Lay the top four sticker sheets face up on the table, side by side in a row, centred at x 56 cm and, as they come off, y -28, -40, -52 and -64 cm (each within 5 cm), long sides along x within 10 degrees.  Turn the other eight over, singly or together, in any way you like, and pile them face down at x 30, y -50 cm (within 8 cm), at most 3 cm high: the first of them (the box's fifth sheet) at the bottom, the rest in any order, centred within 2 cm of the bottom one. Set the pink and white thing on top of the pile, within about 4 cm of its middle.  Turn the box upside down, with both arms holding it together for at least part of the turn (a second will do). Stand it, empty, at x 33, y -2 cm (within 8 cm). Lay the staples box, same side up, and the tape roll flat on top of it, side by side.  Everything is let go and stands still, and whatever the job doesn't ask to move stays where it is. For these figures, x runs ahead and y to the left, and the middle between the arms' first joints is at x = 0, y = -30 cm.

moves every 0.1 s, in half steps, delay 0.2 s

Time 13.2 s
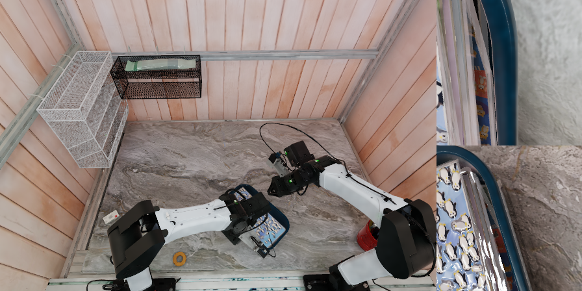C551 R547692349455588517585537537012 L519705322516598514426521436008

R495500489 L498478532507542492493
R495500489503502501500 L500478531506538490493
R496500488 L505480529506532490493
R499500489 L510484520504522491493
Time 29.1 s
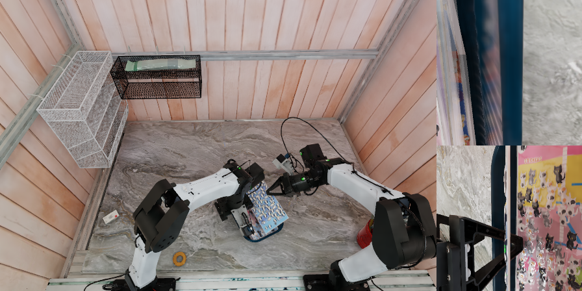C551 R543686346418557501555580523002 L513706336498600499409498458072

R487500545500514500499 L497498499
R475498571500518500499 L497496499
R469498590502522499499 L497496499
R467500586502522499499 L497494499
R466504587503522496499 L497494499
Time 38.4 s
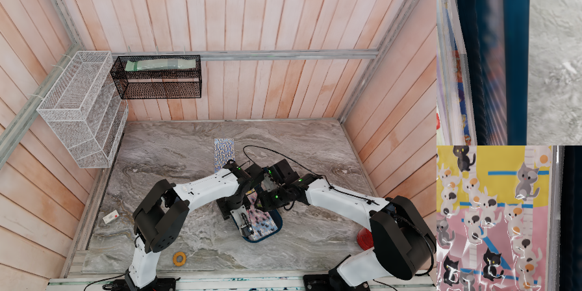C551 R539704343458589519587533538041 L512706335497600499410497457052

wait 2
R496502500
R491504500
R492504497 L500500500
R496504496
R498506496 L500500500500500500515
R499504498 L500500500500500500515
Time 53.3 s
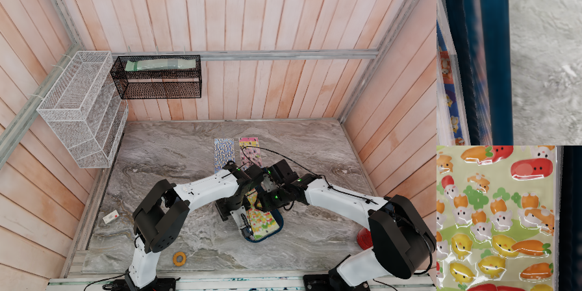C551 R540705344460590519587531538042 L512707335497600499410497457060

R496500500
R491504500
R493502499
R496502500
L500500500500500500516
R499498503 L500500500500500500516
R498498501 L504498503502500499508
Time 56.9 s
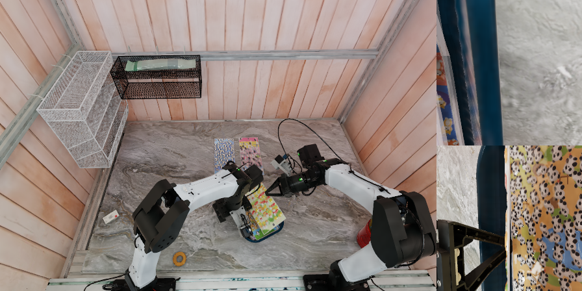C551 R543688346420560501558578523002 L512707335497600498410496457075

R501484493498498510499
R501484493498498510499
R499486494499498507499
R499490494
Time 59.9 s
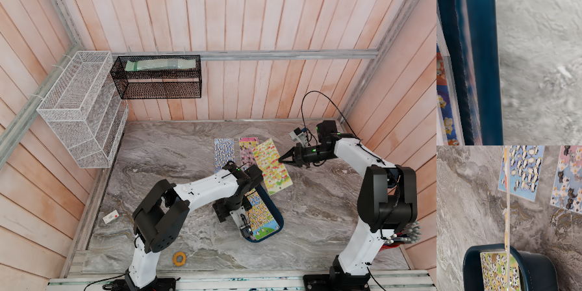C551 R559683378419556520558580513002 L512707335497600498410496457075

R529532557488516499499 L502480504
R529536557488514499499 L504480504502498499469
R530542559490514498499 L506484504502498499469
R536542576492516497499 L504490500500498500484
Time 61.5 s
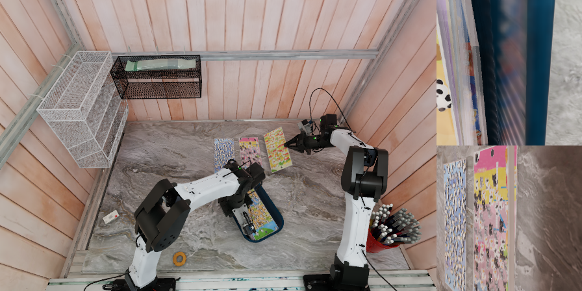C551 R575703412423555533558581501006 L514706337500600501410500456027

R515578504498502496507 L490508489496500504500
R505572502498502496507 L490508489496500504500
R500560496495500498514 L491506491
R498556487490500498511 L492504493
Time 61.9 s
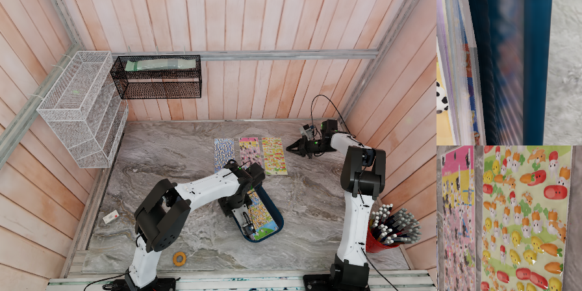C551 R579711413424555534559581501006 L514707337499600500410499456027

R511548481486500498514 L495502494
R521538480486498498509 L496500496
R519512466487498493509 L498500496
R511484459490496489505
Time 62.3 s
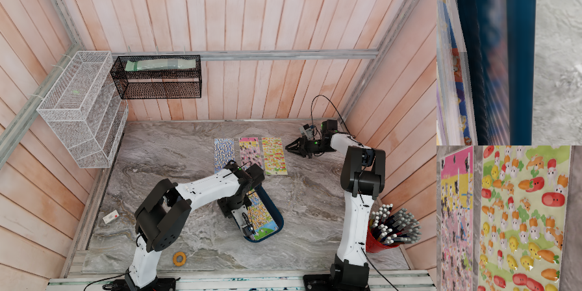C551 R579711413424555534559581502024 L513707336498600499410498456027

R497482454489496488500
R486456451496494484500
R481444449499492480500
R474444444498492479500
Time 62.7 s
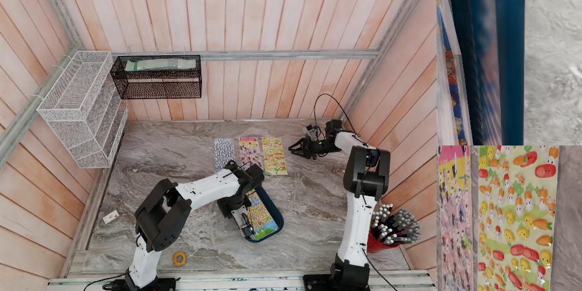C551 R582708409425558532561579500030 L513708336497600498410497456027

R461454437501488475500
R454468427500488473500
R456480426500488473500
R457494423501488470500
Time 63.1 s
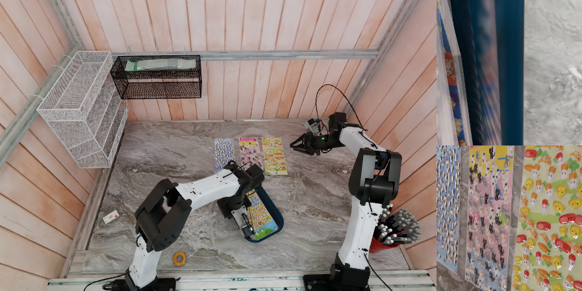C551 R578694402428562532567574506030 L513708336497600498410497456027

R459506422502488468500
R459516420502488468500
R459518422502490468500
R462520425504490469500
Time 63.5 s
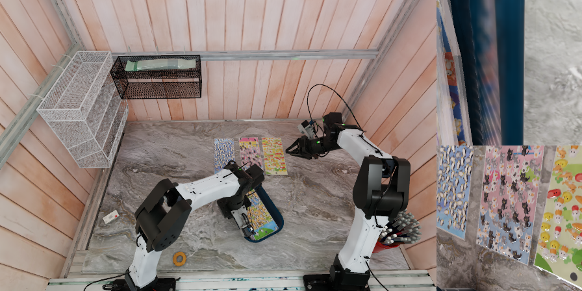C551 R570689390433569528574566512030 L513708336497600498410497456027

R463520427504490469500
R477520451503494474500
R477520451503496474500
R476522443503496474500
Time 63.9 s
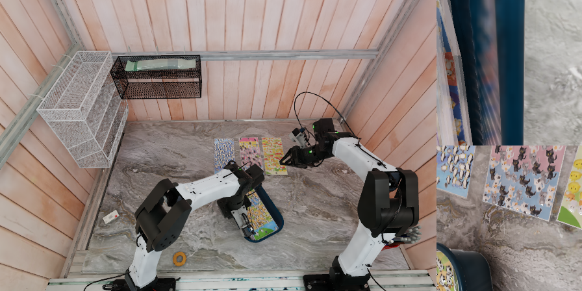C551 R563688377440576524580557520030 L513708336497600498410497456027

R466524423501494470500
R476516447502498477500
R476518452504498478500
R476526447503500476500
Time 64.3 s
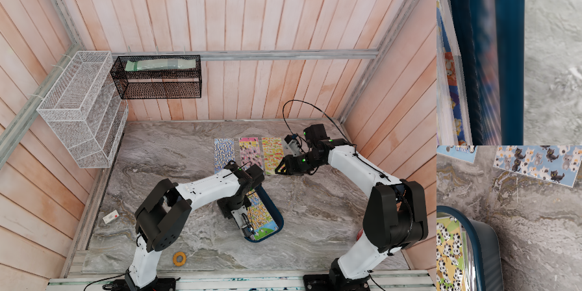C551 R557687367446581522583548527030 L513708336497600498410497456027

R468532436503498474500
R460538435505496475500
R463546445508496476500
R473552455507500479500
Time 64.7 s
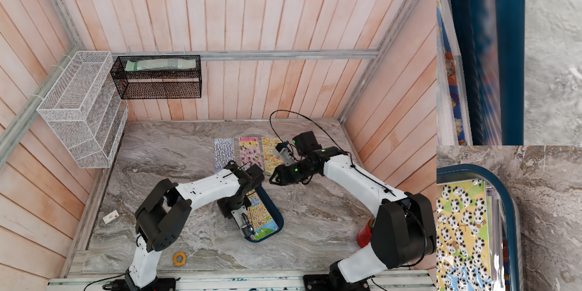C551 R550688357452585521585540534030 L513708336497600498410497456027

R477558469505500484505
R483554480505502488505
R488546490506504490500
R490544494505506493500
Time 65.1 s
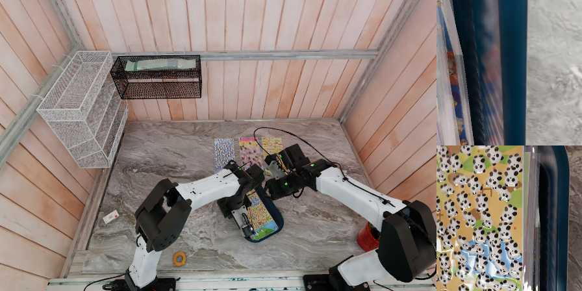C551 R544693348457588519585533540033 L513708336497600498410497456027

R493542499504506496500
R494544501504506496500
R497536504502506495500
R498536501501506493500
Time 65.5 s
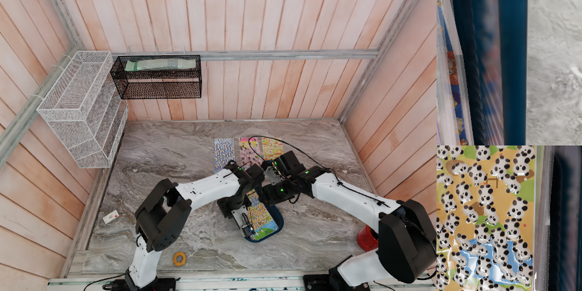C551 R542698346457588520585532541034 L513708336497600498410497456027

R501540497498506492500
R503546492497504490500
R506550490495504491500
R506552490495504489500
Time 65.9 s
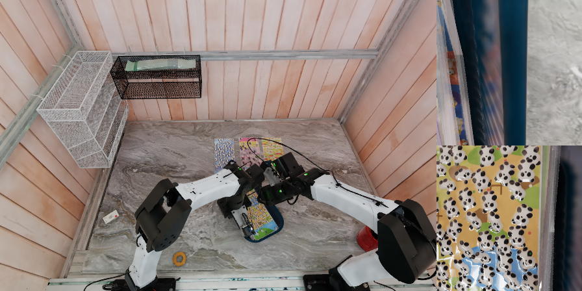C551 R541699346456587522585532541034 L513707336497600498410497456027

R506546490495504491500
R505542493495504491500
R506536495495504491500
R504534496497504490500
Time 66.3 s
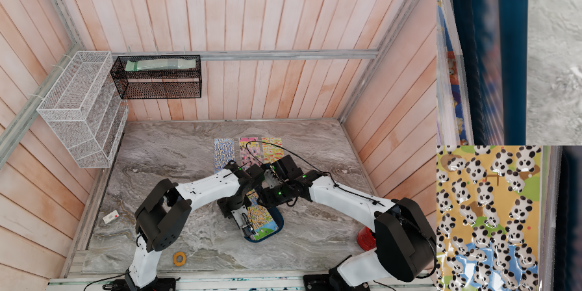C551 R541701345457588520585532541034 L513707336497600498410497456027

R504534496497504490500
R505532497498504492500
R507528496496506493500
R506518499497504495500
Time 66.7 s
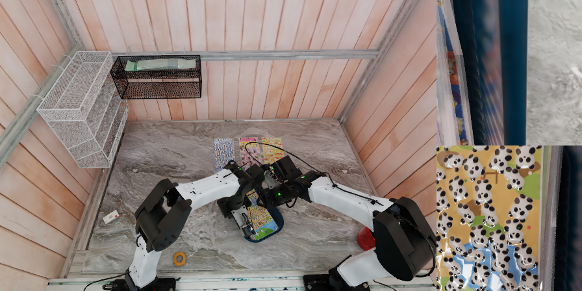C551 R540702345458588520585531541034 L513707336497600498410497456027

R503506501
hold
hold
hold
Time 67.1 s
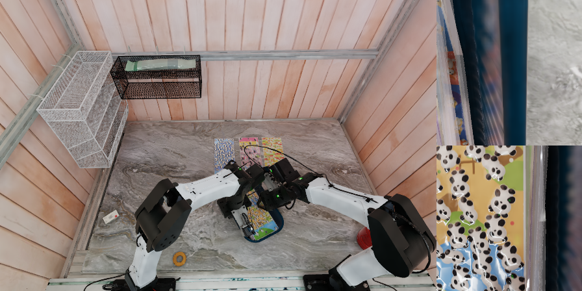C551 R541705345461590520587529539034 L513707336497600498410497456027

hold
R495500498500500500512 L500500500500500500530
R491500496500500500512 L500500500500500500530
R490500494500500500506 L500500500500500500517
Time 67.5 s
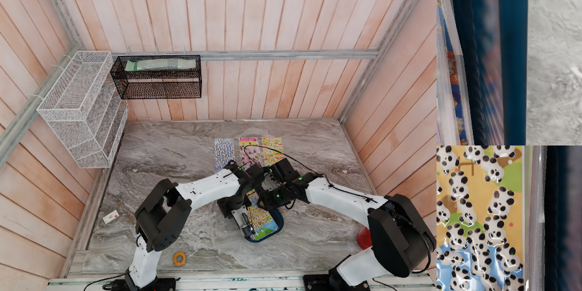C551 R541705345461590520587529539037 L513707336497600498410497456033

R490502494
R494500496
hold
hold
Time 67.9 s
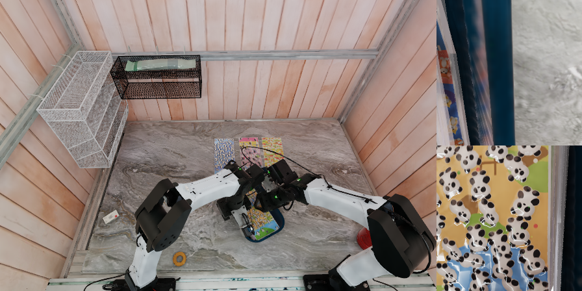C551 R539705344461590520587529540045 L513707336497600498410497456056

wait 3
R500504500
R498506501
R498506501
R497504499
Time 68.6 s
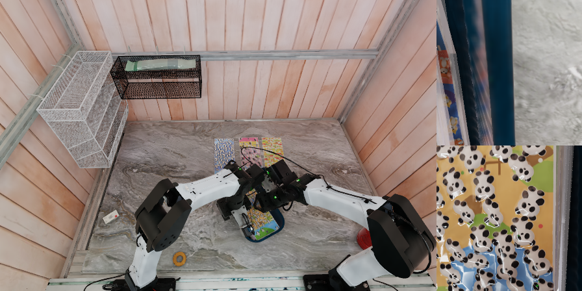C551 R539705344461590520587529539045 L513707336497600498410497456056

L500500500502500499518
L500500500502500499518
R498502496 L501500502502500499510
R496502493496496502500 L504500504
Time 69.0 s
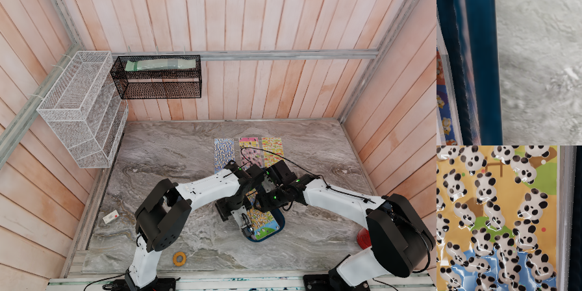C551 R539706344461590520588529539045 L512707335496600497410495456069

R495492491496496504500 L504502504
R493482490495494507500 L504502504
R495470494488496522487 L504504503
R499458498482496536487 L504504503
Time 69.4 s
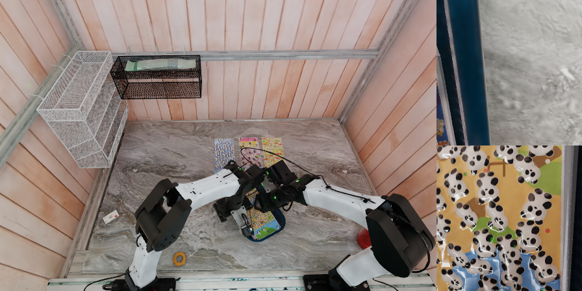C551 R539706344462590521588528539045 L512707335496600497410495456074

R493448495478494549487 L504504503
R486442494477492556494
R478440491479490560488
R474442488479490564490 L494502496
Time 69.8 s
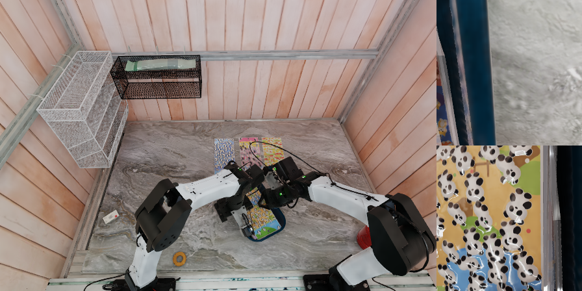C551 R542705345452587515585541533030 L513708336497600498410497456074

R473444487479488564486 L490502494
R476450488479490564491 L487502491496500506500
R481464485481490552486 L486502489496500506500
R487470482484492539490 L486502489496500506500
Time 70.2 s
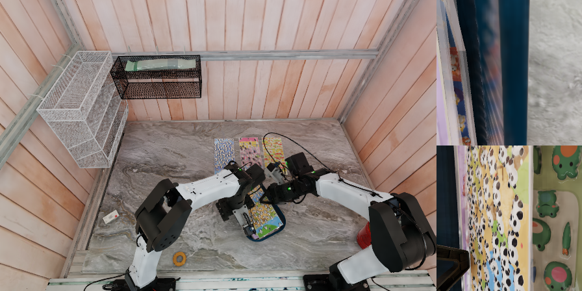C551 R540699345431572506570566527013 L515708337500600501410500456074

R499468485489492523500 L486502489496500506500
R516472487490494512500 L487502491496500506500
R521458492494494510500 L487502491496500506500
R520450499497494508500 L487502491496500506500
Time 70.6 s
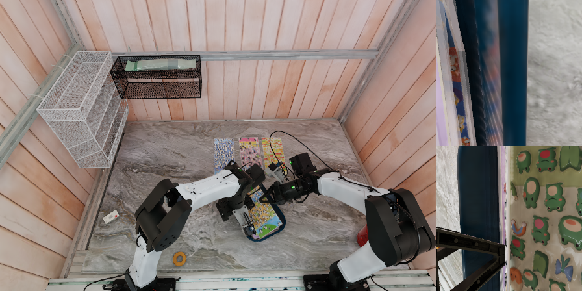C551 R539696343420560500559578523002 L515708337500600501410500456074

R516450501497494508499 L487502493496500506500
R514452502499496507499 L487502493496500506500
R509460500500496509499 L488502495
R506464504502498508499 L503498505
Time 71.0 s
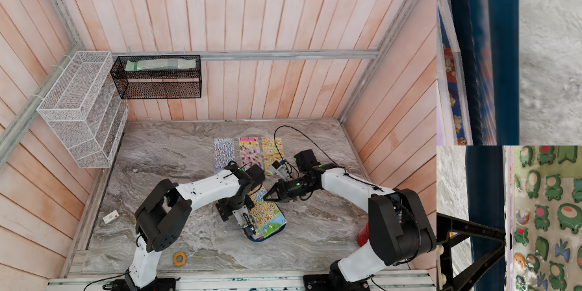C551 R542693344420560498558578521002 L513708336498600499410498456074

R505462506503498510499 L512498510504500496500
R505458513506498508499 L515498512505500493500
R506458517507500510499 L515498512505500493500
R505460515507500510499 L514498511504500494500
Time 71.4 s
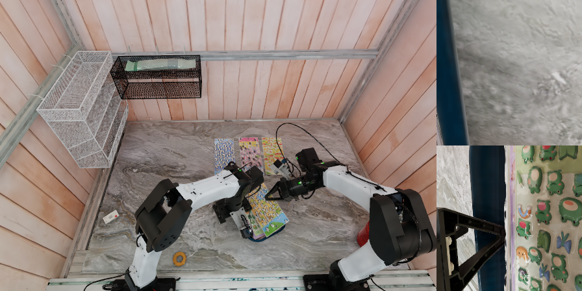C551 R543691344420560497558579521002 L511708334494600497410493456074

R504466512505500509499 L512498510504500494500
R502466508505498509499 L508498507
R499468507505498509499 L507498505
R500470504505498509499 L504498503
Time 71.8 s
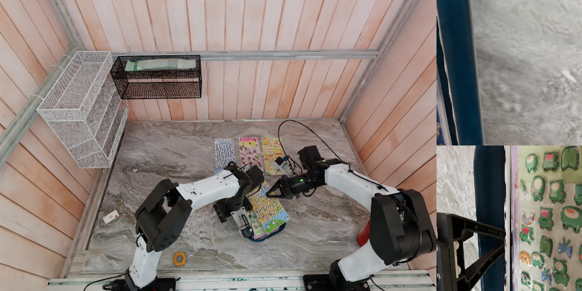C551 R544690345420560499558579521002 L512708335496600498410496456074

R500472504505498509499
R500472504505498509499
R500474504504498507499
R499480503503498505499
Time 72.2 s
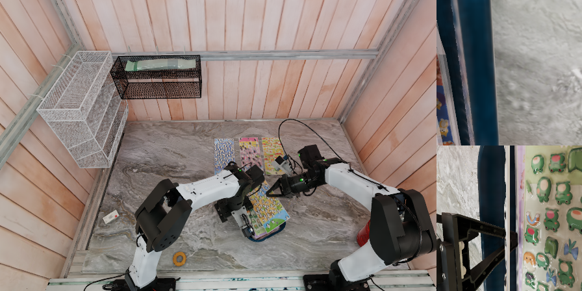C551 R544689346419559499557579522002 L513708336497600499410497456074

R499488498
R501496497
hold
hold
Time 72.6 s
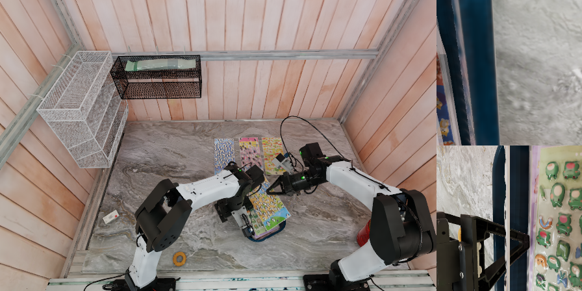C551 R544686346418557499555580523002 L513708336497600499410497456074

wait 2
R513500509 L499496498
R524500517500502500499 L499496498
R543500536500506500499 L499494498
R555506551497510499499 L499492498
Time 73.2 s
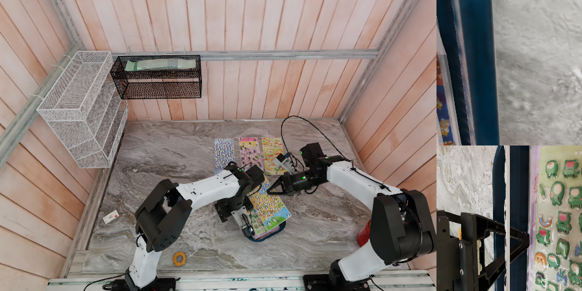C551 R545686347417557499555580523002 L513708336497600499410497456074

R551516548493508499499 L499492498
R550518546491508500499 L498492496498500501500
R551516548491508500499 L496490496
R557514554494510501499 L496488496497500504500
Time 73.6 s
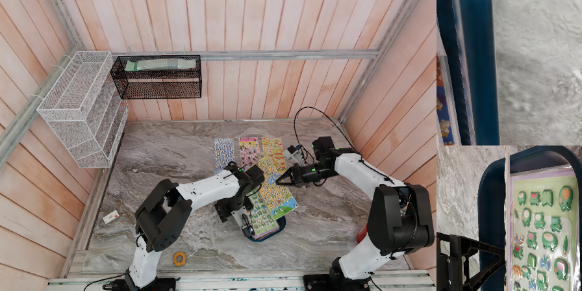C551 R554684356418556506556580521002 L513708336497600499410497456074

R540514538494508501499 L496488497
R539518536491508500499 L497478499
R541518542489508501499 L498470501
R553518556490510503499 L500460500500500500500
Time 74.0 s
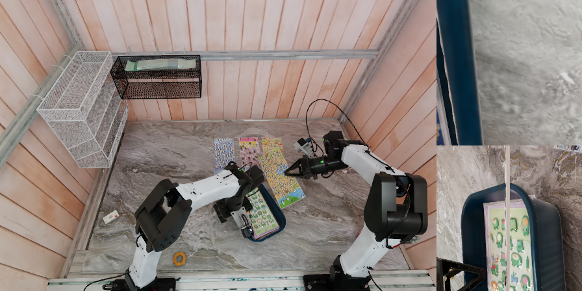C551 R563684365418557512558580518002 L512708334496600497410495456074

R544520543490510503499 L500464500
R542520539490510503499 L506454504503500496500
R542518539488510504499 L510444506505500493500
R550518555490512503499 L515432512509500487500
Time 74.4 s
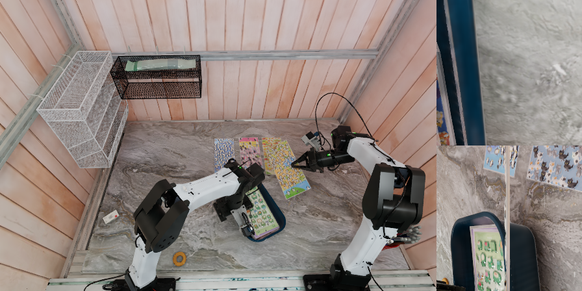C551 R571684373419557517559580514002 L512704334495600497410495456074

R541522542490510503499 L513442512508500489500
R542522539487510502499 L508464507510500484500
R543522541487510502499 L504486504510500479500
R553522556488512504499 L504498503512500474500
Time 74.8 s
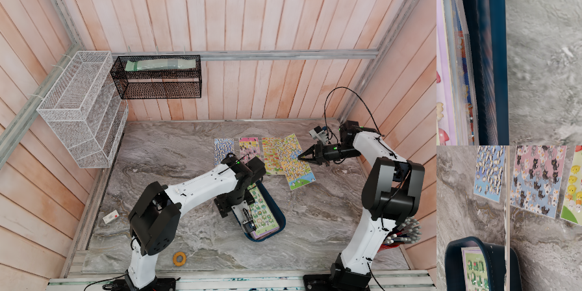C551 R579684382421556523559580511002 L514696336501600501410501456074

R542526539488510504499 L509498509512500478500
R542532539487510505499 L513496518516500474506
R540536540487510505499 L515498521517500471506
R550536555490512503499 L511498517518500469500
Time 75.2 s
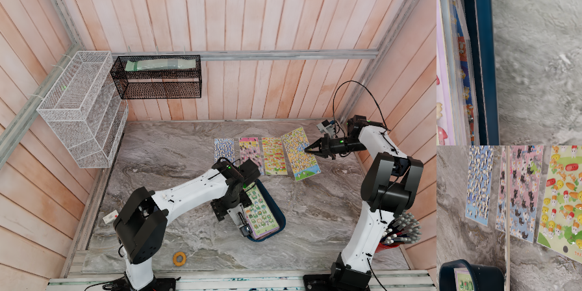C551 R587683390422556528560580508002 L513696333509599504410510457075

R556550557490512503499 L514494520520500463500
R557562554488512504499 L519492524522500460500
R546568546488508504499 L521492523521500462500
R537582537487506505499 L524490526522500460505
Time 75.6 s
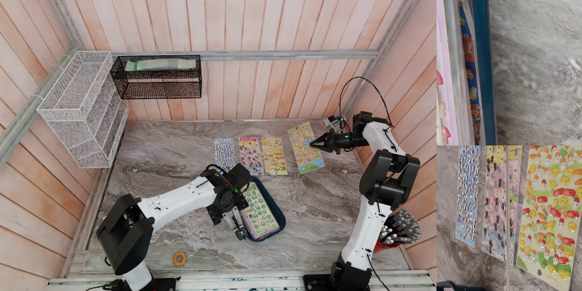C551 R595685400424556533561579506002 L511697332521597509413523457080

R533590535488506504499 L524488526523500457505
R526580525490504503499 L522486525521500462500
R524590521490502503499 L522482527524498459500
R524596521493500504499 L527480527526500453500
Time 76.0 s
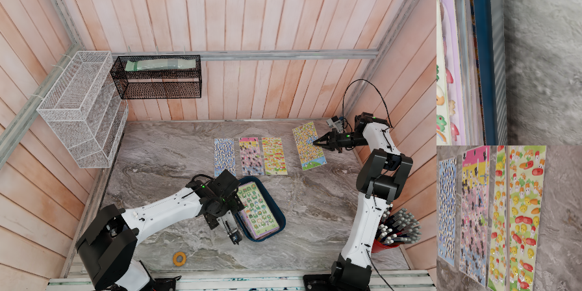C551 R602694407425556535561579503002 L511698332536592516418539459084

R517582516493500504499 L522482525521498462500
R516584505491500505514 L526474529525498456505
R519578497493500504505 L532464533530500449505
R520576499 L526466529531498446500
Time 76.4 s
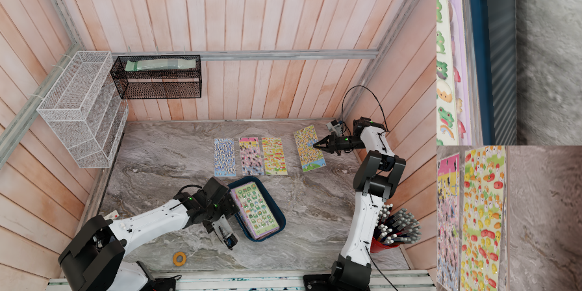C551 R606703410425556535561580502003 L511699332549584522425554463085

R518582500 L529458530532498444500
R510578497495500503506 L525464528525498456500
R501574497493500504506 L514476522517496467500
R495554489490498503515 L514476522513496478500
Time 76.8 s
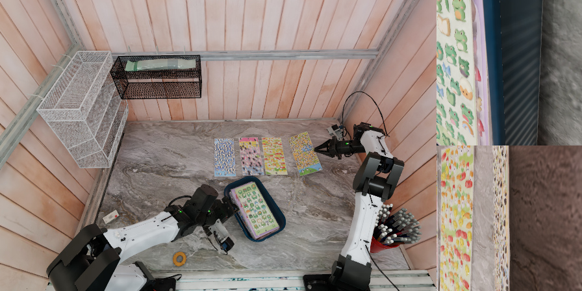C551 R610710410425556535560580501003 L511700332564571529436571469088

R491546482487498505512 L513476521512496483500
R502534481487496505515 L513474521509496487500
R515524481488496504509 L510476520507496487500
R508502467497488495509 L508480516506496490500
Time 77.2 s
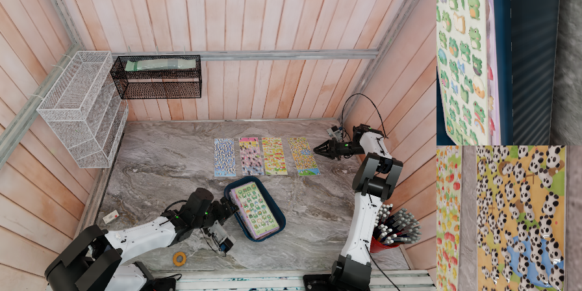C551 R610712411425556535561579502020 L512700332569565532442576471088

R494484447501480488505 L508482516506496490500
R484486446501478488500 L507486514505496493500
R473458446506476481500 L504490512504498494500
R468444446510474479500 L501496506
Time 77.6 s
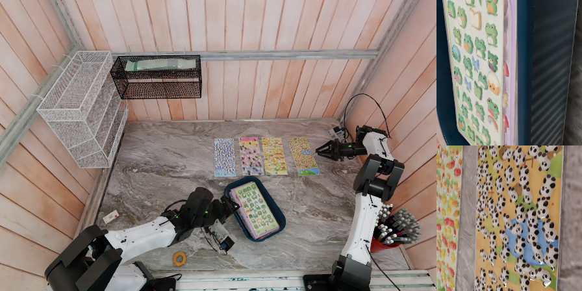C551 R612711408424556532561579506030 L513698333571562534444578473088

R459442436509472478500
R466462455506476481500 L499504498
R460474448503476480500 L499504498
R458480443503474479500 L499506498
